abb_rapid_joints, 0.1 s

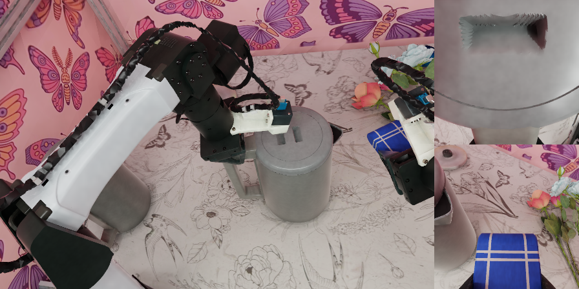R joints 36 60 53 -30 9 0, 283 -132 224, 73 33 -60, 47 -88 9, 51. L joints -29 99 104 -88 8 49, 278 126 216, 2 -18 -98, -98 -20 1, 34. Camera -2 4 700, 50 27 -82, 14 -96 -23
T_ROB_R: MoveAbsJ [36.3,59.6,52.6,-30.3,9.5,0.3], vmax, fine, tool0;
T_ROB_R: g_MoveTo 51.1;
T_ROB_L: MoveAbsJ [-28.9,99.5,103.9,-88.1,7.9,49.4], vmax, fine, tool0;
T_ROB_L: g_MoveTo 34.1;

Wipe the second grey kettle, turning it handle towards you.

T_ROB_R: g_MoveTo 10.4;
T_ROB_L: MoveAbsJ [-31.1,93.6,100.4,-85.2,5.7,31.6], vmax, fine, tool0;
T_ROB_L: g_MoveTo 0.0;
